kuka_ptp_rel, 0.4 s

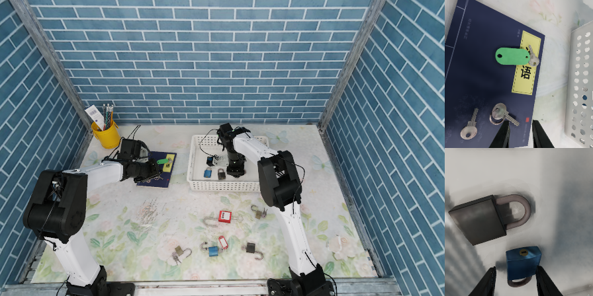R joints 24 137 114 -61 9 -59, 453 -130 25, 14 -10 -98, 98 -12 15, 47. L joints -9 106 62 -12 16 -27, 427 192 57, 49 -34 -80, 11 -89 45, 25. Camera -130 -51 868, 64 -2 -77, -1 -100 1

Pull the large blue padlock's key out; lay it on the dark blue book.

R: PTP_REL {A1 -0.09, A2 -0.04, A3 -0.11, A4 0.02, A5 0.04, A6 -0.09}
R: GRIP(47.0)
L: GRIP(25.6)
